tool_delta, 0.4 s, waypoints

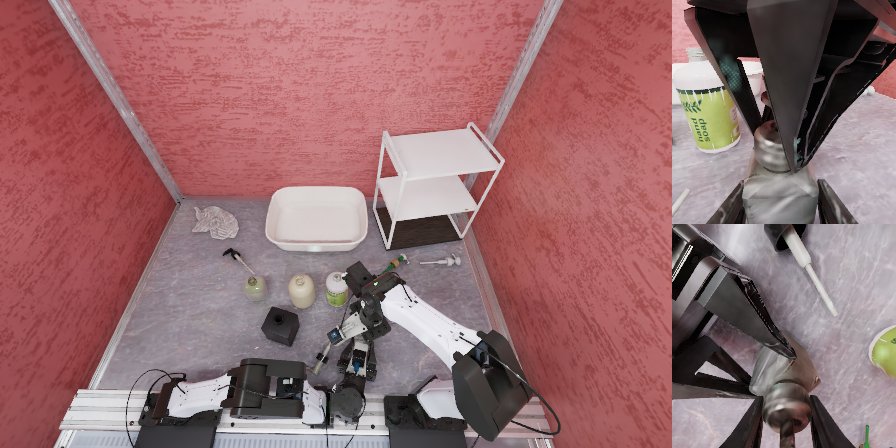R 73 805 293, -10 99 3, -48 -8 88, 34. L 69 843 273, 25 0 97, 97 -1 -25, 48. Camera 898, 0 77 64, 100 0 0

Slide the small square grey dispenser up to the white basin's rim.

R496506514509492483490 L500500500500500500456
